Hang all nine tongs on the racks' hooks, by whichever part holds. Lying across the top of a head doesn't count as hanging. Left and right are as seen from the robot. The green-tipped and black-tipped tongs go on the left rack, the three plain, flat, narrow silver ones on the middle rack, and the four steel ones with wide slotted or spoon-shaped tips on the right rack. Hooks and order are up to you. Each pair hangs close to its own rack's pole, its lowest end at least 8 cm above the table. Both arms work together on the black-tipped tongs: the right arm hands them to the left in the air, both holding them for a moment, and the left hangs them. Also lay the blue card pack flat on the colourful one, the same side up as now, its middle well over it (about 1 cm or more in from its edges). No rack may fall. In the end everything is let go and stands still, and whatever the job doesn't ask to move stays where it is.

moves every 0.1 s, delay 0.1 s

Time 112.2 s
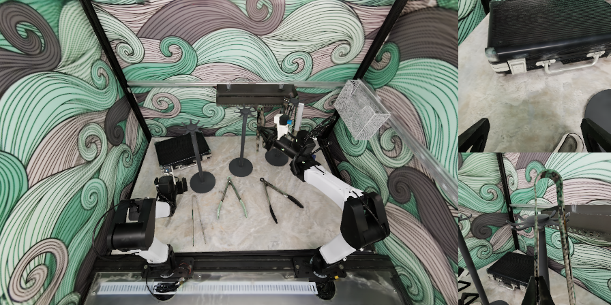C549 R532628397425489565564511576002 L430705379483551584598501519094

R501496498
R501496498
R501497499
R501497499
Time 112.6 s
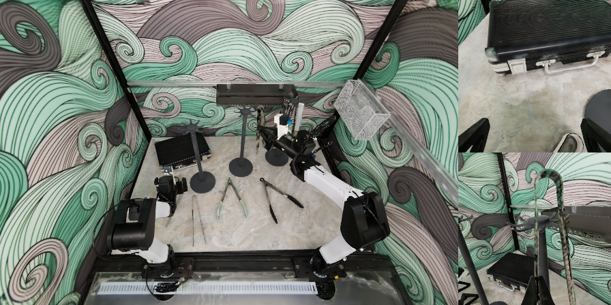C549 R532628397425488565564511576002 L430705379483551584598501519094

R501497499
R501497499
R501497499
R501497499
R501497499
R501498499
R500498499
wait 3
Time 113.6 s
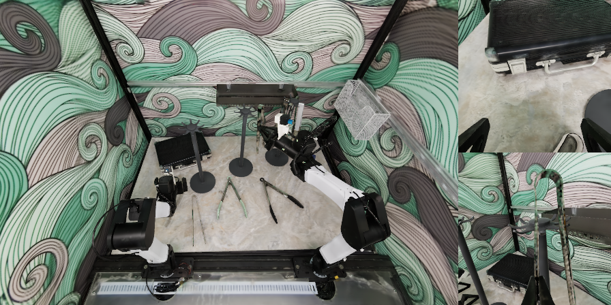C549 R532627397425488565564510576002 L430705379483551584598501519094

hold
R497500499
R495500499
R491499501
R488500504
R487502509
R488509514
R487517518496502498499
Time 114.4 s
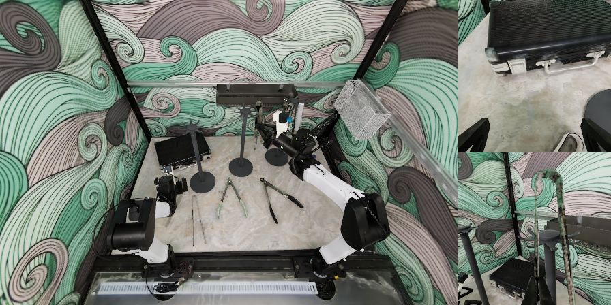C549 R529622395424484562562508578002 L430705379483551584598501519094

R486523520495502498499
R486526520495502498499
R487526519495502498499
R491531515496502498499
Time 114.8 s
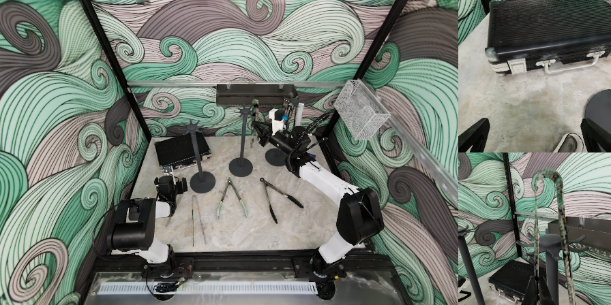C549 R525623399423484562562508578002 L430705379483551584598501519094

R494534512496502498499
R497538509497502498499
R498543507497502498499
R498542507496502498499
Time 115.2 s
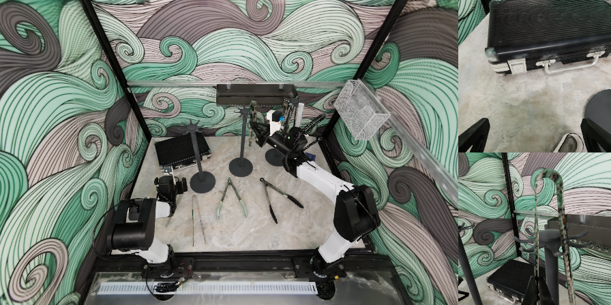C549 R524626400424484562562508578002 L430705379483551584598501519094

R498541507496502498499
R499536506496502498499
R499535505497502498499
R499535506496501498499
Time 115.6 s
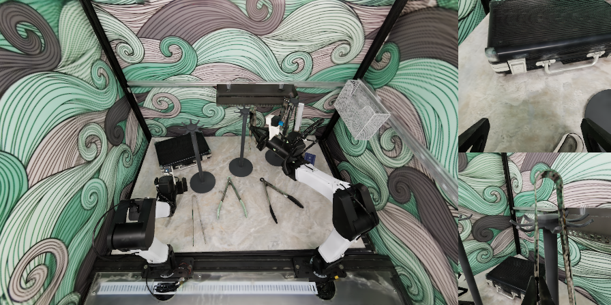C549 R525631400424484563562509578002 L430705379483551584598501519094

R499534507496501498499
R499535507496501498499
R499536506495501497499
R499536506495501497499
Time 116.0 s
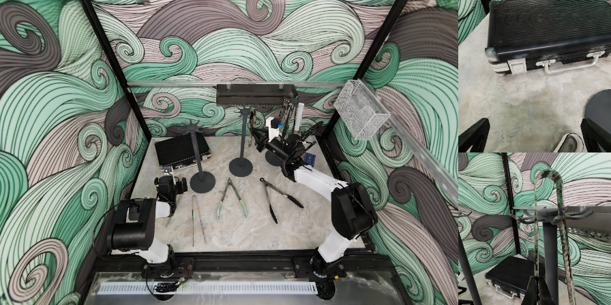C549 R525633400424483563562508578002 L430705379483551584598501519094

R499533506495501497499
R499530506495501498499
R499530506495501498499
R499529506495501497499
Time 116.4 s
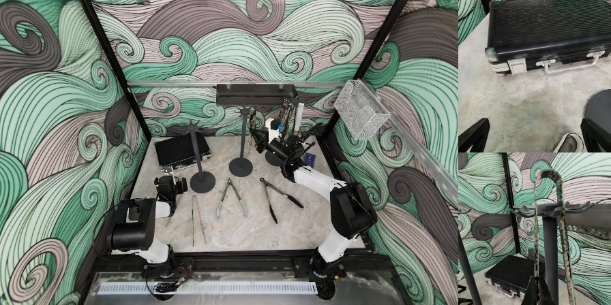C549 R525634400424483563562508578002 L430705379483551584598501519094

R499527506495501497499
R500516504497501498499
R500505502
hold
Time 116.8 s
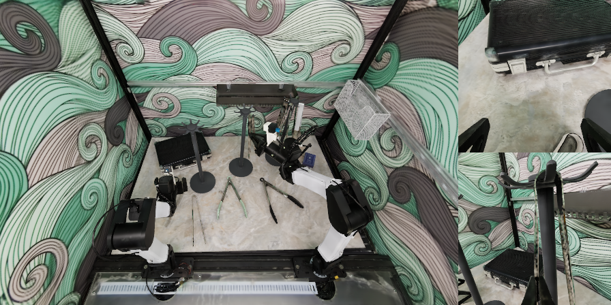C549 R524641401424487563563510577002 L430705379483551584598501519094

hold
R500501500499501500518 L503497495493504500460
R500501500499501500518 L506494491486508501460
R505501496499500500513 L507490485480512501460
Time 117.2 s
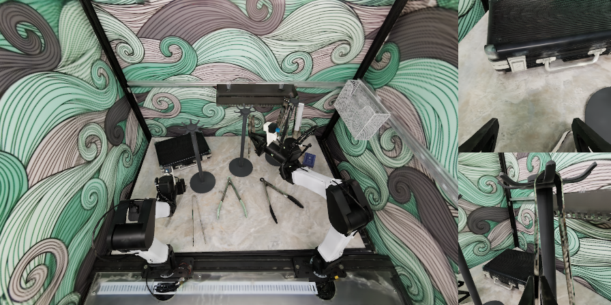C549 R525641401424487564563509577013 L430705378484554583598502518065

R510501491 L508492479477514501470
R518501484 L509505468472515501480
R524492477 L512515460468516501494
R527495473500498496500 L512517458468515500500
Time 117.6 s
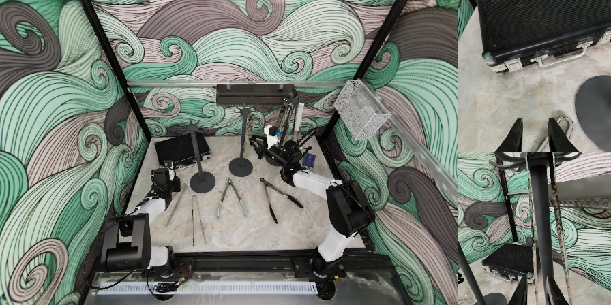C549 R527647399425492566565512575019 L431698375491566574600506506026

R524503471497497492500 L511513460471514500500
R517510475494496490500 L508510466477512500500
R515525477490496486500 L508508468478511499500
R515536478486496484500 L507507469479511499500
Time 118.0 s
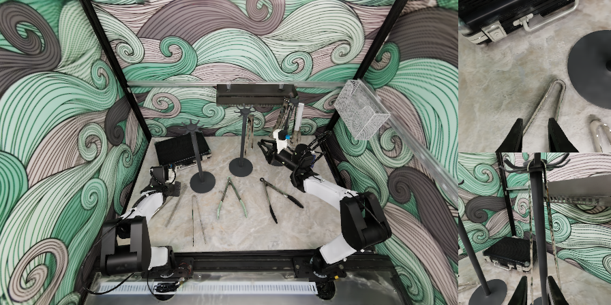C549 R536646393425497566566509575019 L434702366498583556600507493026

R514538479486496485500 L506505473481510499500
R515540477485496484500 L506508471479511499500
R515541476484496483500 L506511468476512499500
R512535479486496485500 L505510472480510499500
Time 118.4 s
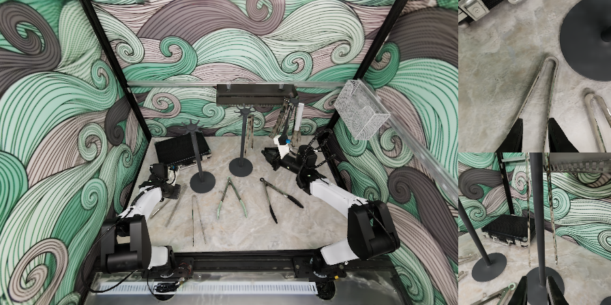C549 R541657388426516565566507574019 L435702360502591541598506483026

R513537478485496484500 L504507478486507499500
R514540478484496482500 L504504484491504498500
R512528481488496486500 L503501490494503498500
R514524483488497485513 L502500493496502498500
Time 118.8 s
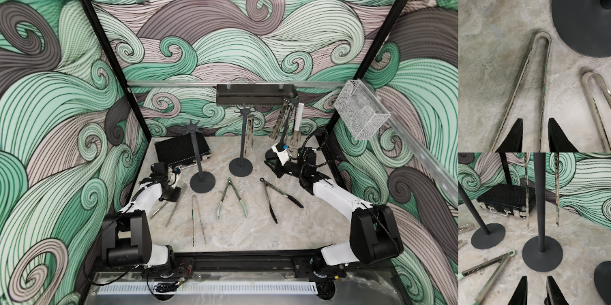C549 R546670383429538559566508575019 L435704356503595530597504476026

R516523484487497483513 L502500495497501498500
R519526484486497481507 L502500496497501498500
R521533482483497479500 L502499497498501498500
R523541480480498478500 L501499498
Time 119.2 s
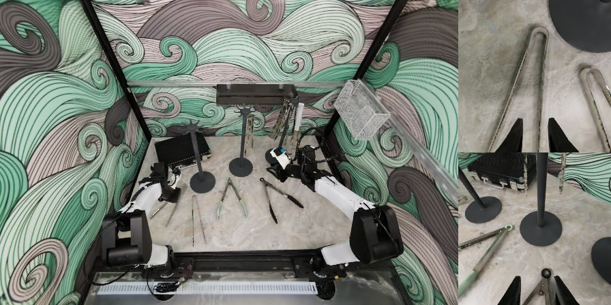C549 R550677379436556553566504575032 L436704355505596528597503475026

R525545479479498477500
R527543479479498477500
R528539480479498477500
R521526484485498484500
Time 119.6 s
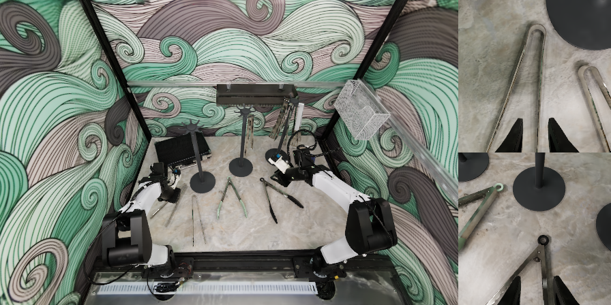C549 R557690375451577540566503575032 L436704354506596527597501475026

R520522484486498485500
R519520484486498486500
R518519487486499487500
R513514489489499491500
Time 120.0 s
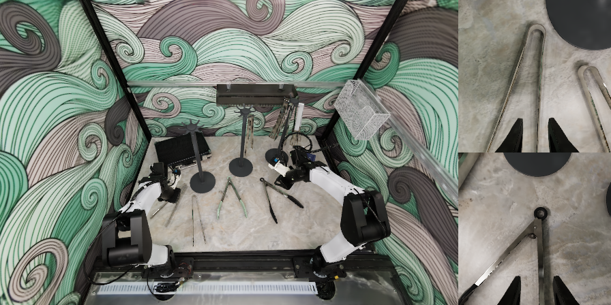C549 R563697372464589529565501576032 L436704354506596527597501475026

R512511488490499492500
R511508489491499493500
R510507491492500493500
R509508491492500494500
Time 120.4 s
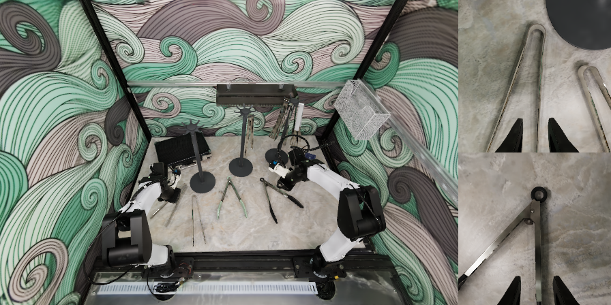C549 R567701371472593523564500577032 L436704354506596527597501475026

R508507491492500495500
R507506491492500495500
R506506492492500496500
R505504492492500496500
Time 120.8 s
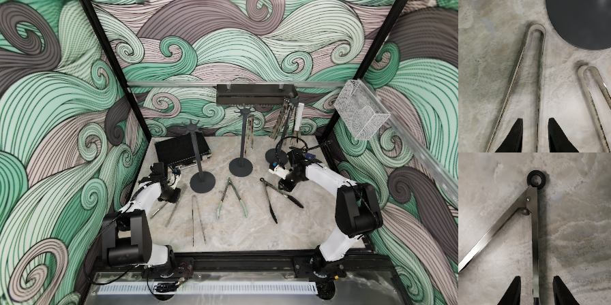C549 R569704370478596519564500577032 L436704354506596527597501475026

R503502492493499498500
R502500492495499499500
R501499492495500500500
R500499492496500500500
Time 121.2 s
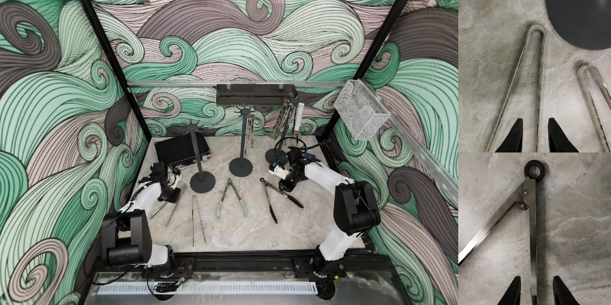C549 R570705370481597517564500577032 L436704354506596527597501475026

R500499492496500501500
R500499493496500501500
R499499494496500501500
R499498496
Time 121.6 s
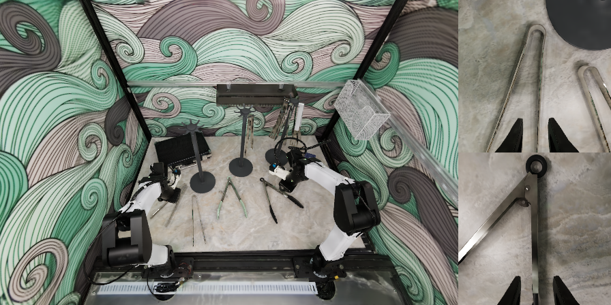C549 R571705369481597515564500577032 L436704354506596527597501475026

R498498498
R498500498
hold
hold
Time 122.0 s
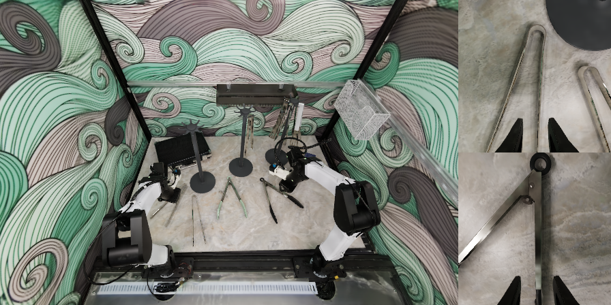C549 R570704368481597513564502577032 L436704354506596527597501475026

hold
hold
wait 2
L504507501500502500500
L507513502500504500500
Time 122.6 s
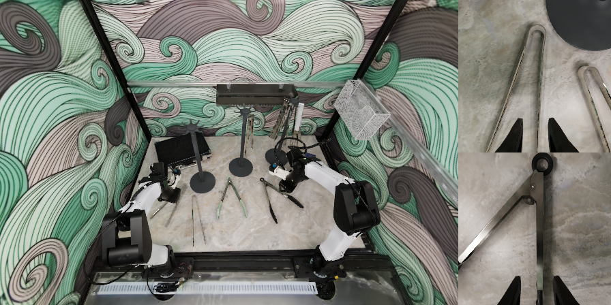C549 R570705367480597512564503577032 L436704354506596528597501475026

L509520504499504500500
L508526503498504500500
L508526500497503500500
L505523498498502500500
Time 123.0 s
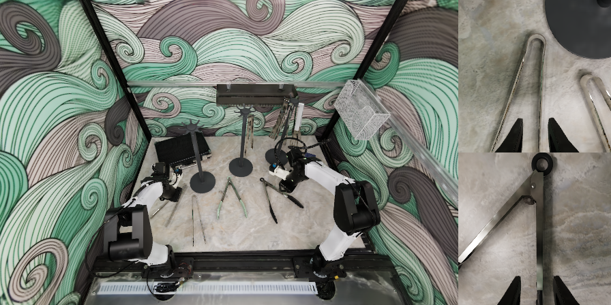C549 R570705367480597512564503577032 L437707357506596529596502473026

L504520497
L504520495
L504520493497501500500
L504519493497501500500
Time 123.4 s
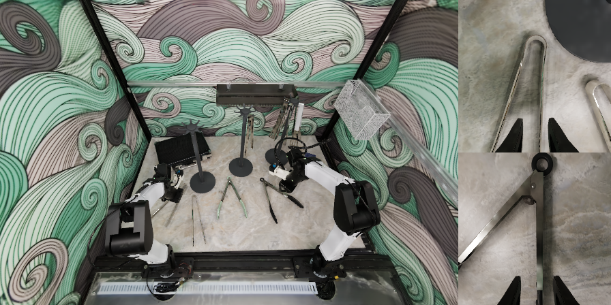C549 R570705367480597512564503577032 L437711358506595530596502472026

L503519492497501500500
L503518492497501500500
L503516491496501500500
L503513492496501500500
